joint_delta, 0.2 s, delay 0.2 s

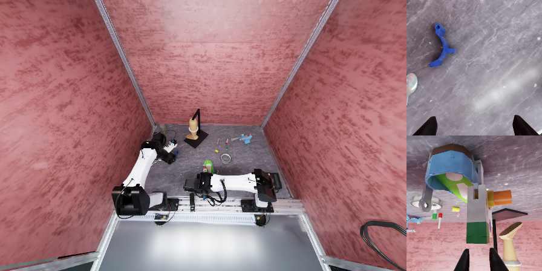R joints 83 107 84 -66 43 -93, 156 30 140, 69 -6 -72, 7 100 -1, 20. L joints 1 73 64 -66 11 31, 256 279 167, 26 -18 -95, -51 -86 2, 74. Camera -130 52 873, 64 0 -77, 1 -100 1

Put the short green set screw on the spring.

R516501527457501523501 L500500500500500500501
